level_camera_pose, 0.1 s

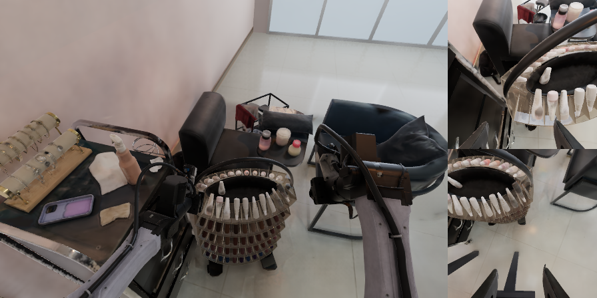R 257 526 342, -2 88 47, 100 -1 7, 43. L -118 640 425, 17 58 79, 97 4 -24, 65. Camera 1111, -1 71 70, 100 2 0
R564632335498588547600499507043 L470660356517558579597504476065

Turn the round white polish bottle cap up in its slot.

R564632335498588547600499507042 L484672364520551584597499478064
